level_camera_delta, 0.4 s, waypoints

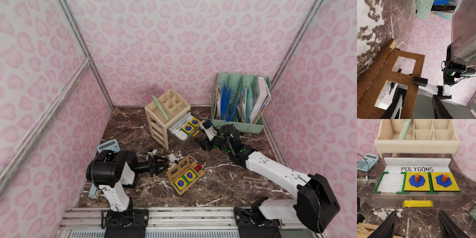R 104 669 447, -66 41 63, 68 -1 73, 63. L -73 782 346, 98 6 19, 0 -95 32, 44. Camera 887, -1 77 64, 100 1 0

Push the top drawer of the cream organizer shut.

R500500500500500500501 L521496504504499499501
